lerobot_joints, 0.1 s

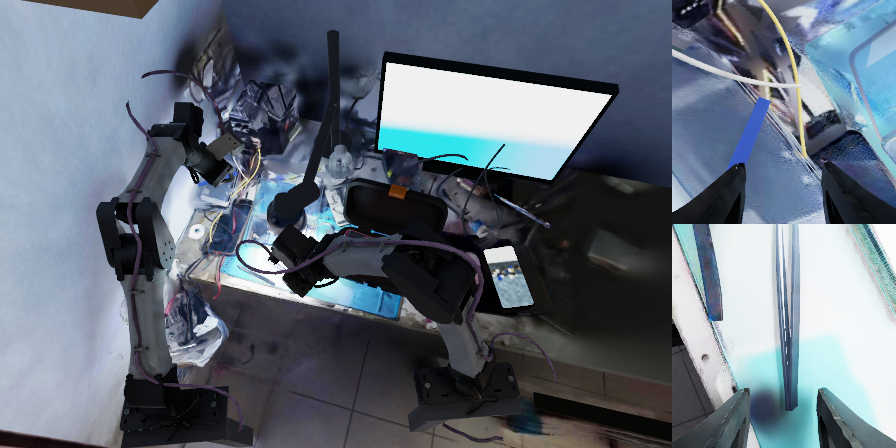R joints 52 116 70 -21 1 3, 274 42 33, 25 31 -92, 76 -66 -1, 35. L joints -6 139 129 -59 12 41, 551 221 120, 34 -24 -91, -74 -66 -10, 39. Camera -136 -35 937, 53 -3 -85, -8 -100 -2
{"right_j1.pos": 52.4, "right_j2.pos": 115.9, "right_j3.pos": 70.4, "right_j4.pos": -21.1, "right_j5.pos": 0.5, "right_j6.pos": 3.2, "right_grip.pos": 39, "left_j1.pos": -5.6, "left_j2.pos": 138.8, "left_j3.pos": 128.7, "left_j4.pos": -58.7, "left_j5.pos": 11.6, "left_j6.pos": 41.5, "left_grip.pos": 44}

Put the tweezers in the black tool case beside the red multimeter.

{"right_j1.pos": 52.3, "right_j2.pos": 116.1, "right_j3.pos": 70.4, "right_j4.pos": -20.1, "right_j5.pos": 1.0, "right_j6.pos": 3.3, "right_grip.pos": 37, "left_j1.pos": -5.7, "left_j2.pos": 138.9, "left_j3.pos": 129.1, "left_j4.pos": -58.9, "left_j5.pos": 11.7, "left_j6.pos": 41.5, "left_grip.pos": 42}
